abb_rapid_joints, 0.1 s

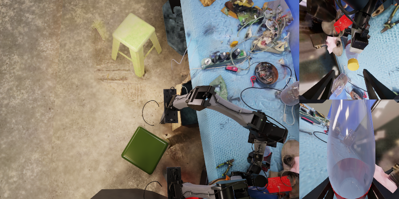R joints 7 126 54 66 -45 -40, 483 -51 92, 62 78 -8, 68 -48 56, 60. L joints -28 105 103 -51 5 80, 420 -6 221, 48 -34 -81, -79 23 -56, 70. Camera -133 -22 1290, 1 22 -97, 100 -2 0
T_ROB_R: MoveAbsJ [6.6,126.3,54.3,65.5,-45.3,-39.9], vmax, fine, tool0;
T_ROB_R: g_MoveTo 60.3;
T_ROB_L: MoveAbsJ [-28.1,105.4,103.3,-51.4,4.6,79.6], vmax, fine, tool0;
T_ROB_L: g_MoveTo 70.1;

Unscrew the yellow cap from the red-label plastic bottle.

T_ROB_R: g_MoveTo 53.2;
T_ROB_L: MoveAbsJ [-28.7,106.8,101.0,-49.1,4.5,79.6], vmax, fine, tool0;
T_ROB_L: g_MoveTo 70.4;
